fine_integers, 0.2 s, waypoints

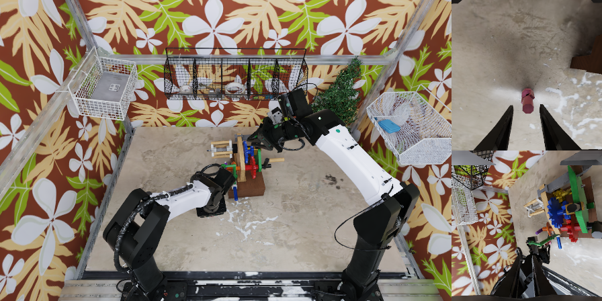R 387 -7 311, 33 67 -67, -15 -66 -73, 18. L 273 137 48, 25 6 -97, 17 -99 -2, 37. Camera -125 85 874, 64 -1 -77, -1 -100 0
38744,-672,31072,-23001,3489,-3089,1843,27270,13681,4850,-30693,-2579,-3914,3718

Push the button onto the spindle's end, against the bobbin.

38749,-679,31079,-22996,3499,-3103,1779,27703,13530,4034,-30966,-2537,-3976,3609
